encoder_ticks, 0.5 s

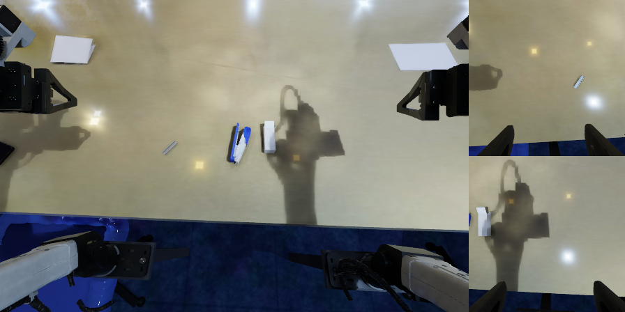R joints -5 72 85 -78 -4 -5, 266 -320 274, 42 3 -91, 3 -100 -2, 84. L joints 12 72 83 -76 8 12, 269 344 272, 45 -6 -89, -3 -100 5, 70. Camera 38 -5 556, 41 4 -91, 4 -100 -2
1996,2868,3015,1160,2004,1986,84,2186,2867,2997,1186,2145,2180,70

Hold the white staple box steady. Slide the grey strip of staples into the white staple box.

2191,2780,2812,1365,2122,2168,77,2155,2742,2705,1455,2244,2261,55
